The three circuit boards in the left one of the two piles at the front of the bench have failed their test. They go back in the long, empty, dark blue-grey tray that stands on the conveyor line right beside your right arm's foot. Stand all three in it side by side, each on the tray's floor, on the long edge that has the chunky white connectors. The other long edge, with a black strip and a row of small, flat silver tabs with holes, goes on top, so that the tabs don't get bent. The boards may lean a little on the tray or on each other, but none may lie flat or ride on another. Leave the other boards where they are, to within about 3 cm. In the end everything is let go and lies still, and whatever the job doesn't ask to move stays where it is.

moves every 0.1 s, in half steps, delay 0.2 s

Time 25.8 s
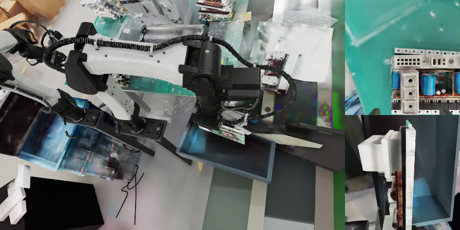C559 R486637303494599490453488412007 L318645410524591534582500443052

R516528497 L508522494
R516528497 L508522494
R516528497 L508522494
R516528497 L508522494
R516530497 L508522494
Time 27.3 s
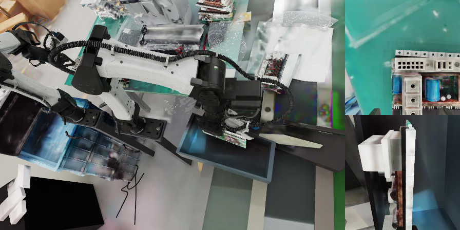C559 R487649302494599490453488412007 L318647411524591535582500443052

R513530497 L508522491
R513530497 L508522491
R512524498 L508520491
R512524498 L508520494
R512524498 L508518494
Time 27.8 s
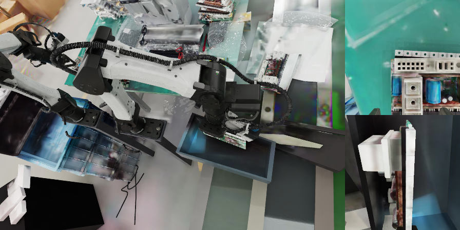C559 R487652302494599490453488412007 L318648411524591535582500443052

R510528499 L508520491
R509530498 L508518491
R509528498 L508518491
R510528499 L508518491
R508528501 L508518491
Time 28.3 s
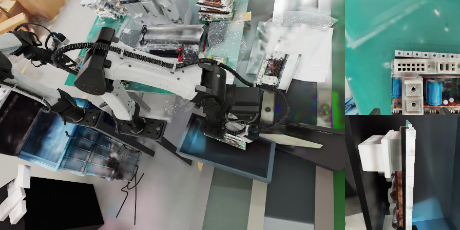C559 R487655303494599490453488412007 L318649411524591535582500443052

R508524501 L505514493
R508524501 L500506497
R513522500
R510524499
R510524499
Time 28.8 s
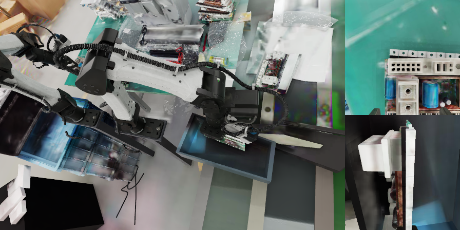C559 R486658303494599490453488412007 L319651410525591534583498444052

R510524499
R510524499
R510524499
R510528499
R500500500500500500494 L500500500
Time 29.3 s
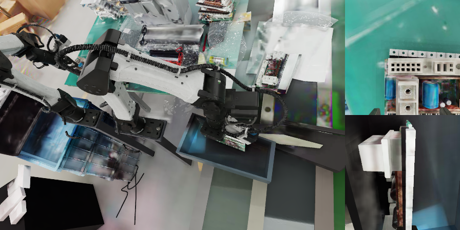C559 R486660303494599490453488412007 L319651410525591533583498444052

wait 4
R504502499499500498514 L500500500500500500460
R504502499499500498509 L500500500500500500460
R503500500499500498506 L500500500500500500468
L502500499500500497485
L502500499499500498486
L502500499499500498486
